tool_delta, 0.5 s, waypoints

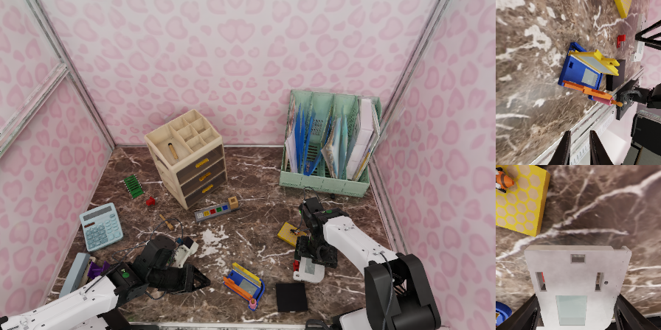R 193 852 310, 2 100 -4, 97 -2 -25, 76. L -135 820 235, 75 66 6, 66 -74 -10, 20. Camera 912, -1 77 63, 100 1 0

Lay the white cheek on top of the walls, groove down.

R469440473500502454487 L508476474515529457501
